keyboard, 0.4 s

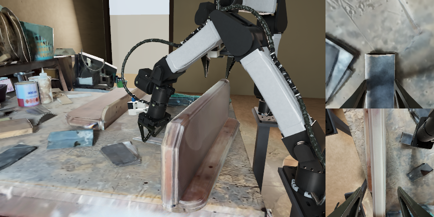R 181 129 826, -11 96 -24, -92 0 40, 66. L -44 336 783, -25 96 16, 58 1 82, 50. Camera 354, 0 29 96, 100 0 0

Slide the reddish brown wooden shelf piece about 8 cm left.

L> d16 r2 s23 k3 e1 l3 x11
